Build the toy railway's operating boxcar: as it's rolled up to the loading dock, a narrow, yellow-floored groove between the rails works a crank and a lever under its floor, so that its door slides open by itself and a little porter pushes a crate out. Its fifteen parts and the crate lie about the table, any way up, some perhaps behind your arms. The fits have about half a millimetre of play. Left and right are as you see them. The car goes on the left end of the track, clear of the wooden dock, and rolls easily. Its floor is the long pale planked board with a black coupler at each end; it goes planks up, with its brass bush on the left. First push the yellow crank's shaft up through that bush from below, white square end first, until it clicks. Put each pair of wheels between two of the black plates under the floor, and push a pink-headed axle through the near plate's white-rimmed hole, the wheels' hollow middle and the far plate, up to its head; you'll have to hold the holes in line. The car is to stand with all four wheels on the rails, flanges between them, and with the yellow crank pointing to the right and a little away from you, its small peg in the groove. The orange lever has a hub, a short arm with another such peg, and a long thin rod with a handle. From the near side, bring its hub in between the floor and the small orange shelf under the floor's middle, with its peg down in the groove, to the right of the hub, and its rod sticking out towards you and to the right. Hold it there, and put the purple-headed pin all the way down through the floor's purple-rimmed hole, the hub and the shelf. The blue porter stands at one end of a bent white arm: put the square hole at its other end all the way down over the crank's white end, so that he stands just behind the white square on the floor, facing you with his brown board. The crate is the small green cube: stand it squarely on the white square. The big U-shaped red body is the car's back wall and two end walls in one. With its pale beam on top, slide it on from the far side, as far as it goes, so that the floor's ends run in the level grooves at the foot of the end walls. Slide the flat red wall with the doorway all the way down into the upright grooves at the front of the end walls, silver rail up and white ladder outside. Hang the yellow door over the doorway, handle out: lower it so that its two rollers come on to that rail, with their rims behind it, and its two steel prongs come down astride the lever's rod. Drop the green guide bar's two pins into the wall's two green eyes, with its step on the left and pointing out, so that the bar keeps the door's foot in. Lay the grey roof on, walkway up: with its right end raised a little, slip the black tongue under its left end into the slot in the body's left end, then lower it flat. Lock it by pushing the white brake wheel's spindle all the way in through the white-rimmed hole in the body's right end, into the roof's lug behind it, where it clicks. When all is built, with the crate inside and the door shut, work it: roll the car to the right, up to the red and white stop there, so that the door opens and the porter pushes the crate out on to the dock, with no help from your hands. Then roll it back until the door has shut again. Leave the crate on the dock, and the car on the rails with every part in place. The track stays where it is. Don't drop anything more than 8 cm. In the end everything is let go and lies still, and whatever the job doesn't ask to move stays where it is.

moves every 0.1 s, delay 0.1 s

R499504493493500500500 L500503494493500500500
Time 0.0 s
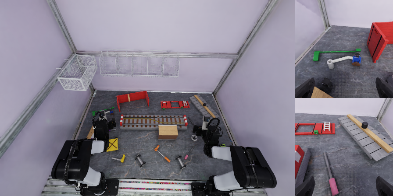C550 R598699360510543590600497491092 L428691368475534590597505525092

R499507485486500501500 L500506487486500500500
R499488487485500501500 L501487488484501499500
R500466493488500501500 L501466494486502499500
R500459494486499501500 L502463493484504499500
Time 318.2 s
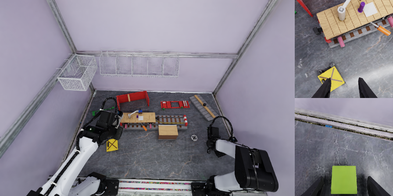C550 R630714321567573513518500402065 L461675334518586547593501464041

R501499500501500500460
R501499501501500500460
R500500501501500500471
R500499501501500500472
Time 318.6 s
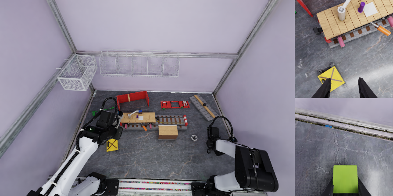C550 R630714321567573513518500402029 L461675334518586547593501464041

R500500501501500500472
R500499501501500500472
R499490497498500500490
R498480492495499501490
R498474497498499500490
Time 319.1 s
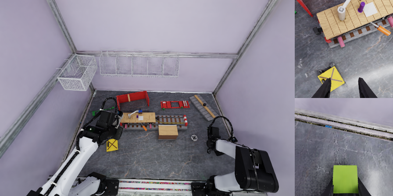C550 R630713321567573513518500402029 L461675334518586547593501464041

R500475501500500500490
R499487499
R500496496497500500490
R500501496497500500490
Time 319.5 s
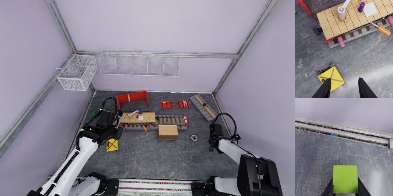C550 R631706322568572515518503402029 L461675334518586547593501464041

R500500497
R500500497
R500500497
R500500498
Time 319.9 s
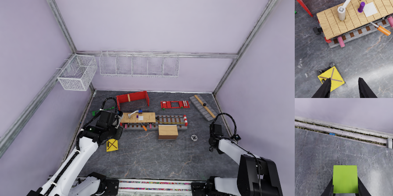C550 R630706322567573514518502402029 L461675334518586547593501464041

hold
hold
hold
hold
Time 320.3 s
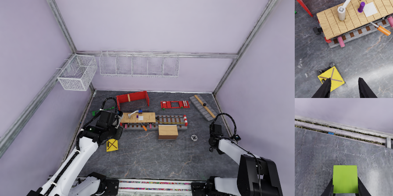C550 R630706321567573513518501402029 L461675334518586547593501464041

hold
R495492490493497503490
R489484479487495506490
R474469497487482510490
R461461517488471514490
R449466531487460515490
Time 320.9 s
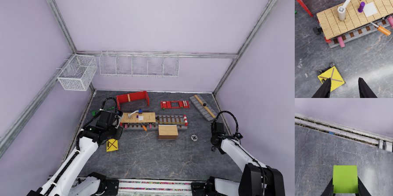C550 R627697321563576515526497403029 L461675334518586547593501464041

R443475534485455515490
R437487530483452514490
R434491531483450513490
R431494531484449512490
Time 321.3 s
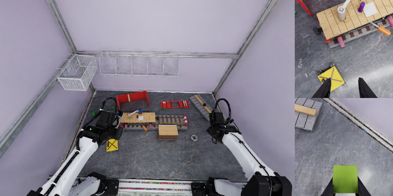C550 R611685335544584532563496423029 L461675334518586547593501464041

R429495530486448512490
R425494528489448511490
R423494527491447511490
R419494525494447510490
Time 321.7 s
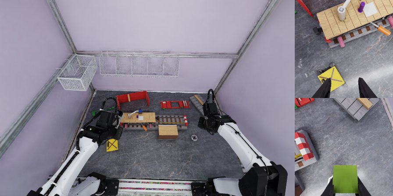C550 R591680346518591538593497462029 L461675334518586547593501464041

R418494523495446510490
R416495519497446510490
R414494517499446511490
R413495513501447511490
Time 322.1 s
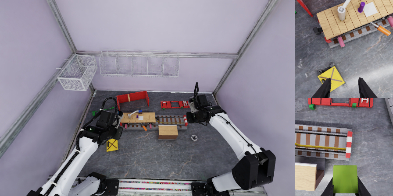C550 R568676355492592538599504512029 L461675334518586547593501464041

R411495510502446512490
R409497506504447513490
R409498503505447513490
R408500498506447514490
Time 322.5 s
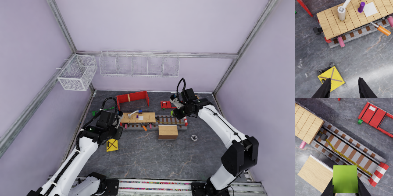C550 R543673360467589531580509559029 L461675334518586547593501464041

R406500496507447516490
R406504492508448517490
R406507489509448518490
R415514492509454517490
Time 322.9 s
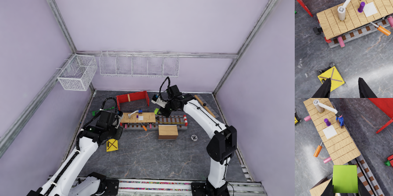C550 R516673363446582517542508590029 L461675334518586547593501464041

R423518497509460516490
R444522500506472513490
R461523503504480510490
R478524500501488508490
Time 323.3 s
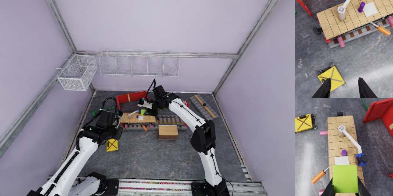C550 R496679365435576505508501600029 L461675334518586547593501464041

R484522499500491507490
R489523495498493506490
R493526492495494504490
R494523491494495504490
